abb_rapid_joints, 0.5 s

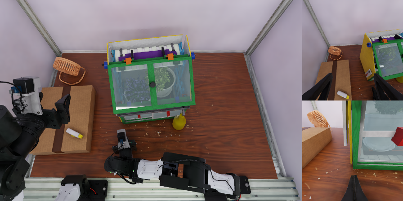R joints 79 132 71 27 67 33, 237 141 43, 96 15 -22, 16 -99 -1, 0. L joints 2 49 84 -57 6 3, 244 290 411, 91 -9 -40, -10 -99 -1, 79. Camera 9 11 875, 42 0 -91, -2 -100 -1
T_ROB_R: MoveAbsJ [79.1,132.4,70.6,27.1,67.0,33.3], vmax, fine, tool0;
T_ROB_R: g_MoveTo 0.0;
T_ROB_L: MoveAbsJ [1.7,49.5,84.0,-57.3,6.3,2.9], vmax, fine, tool0;
T_ROB_L: g_MoveTo 79.4;

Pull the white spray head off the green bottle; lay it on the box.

T_ROB_R: MoveAbsJ [74.5,134.5,71.5,33.6,62.8,27.2], vmax, fine, tool0;
T_ROB_L: g_MoveTo 80.4;
